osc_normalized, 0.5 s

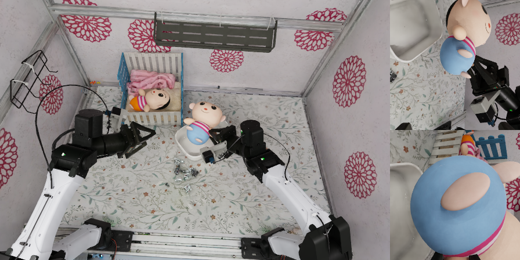R 340 -72 239, 57 70 -44, 40 23 89, 20. L 266 138 321, 47 -74 -48, 8 -51 86, 69. Camera -95 -17 975, 52 1 -85, 5 -100 2

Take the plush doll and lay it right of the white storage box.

[0.232, -0.263, -0.062, -0.004, 0.011, -0.238, 1.00, -0.002, 0.003, 0.006, 0.003, 0.008, -0.002, -0.51]
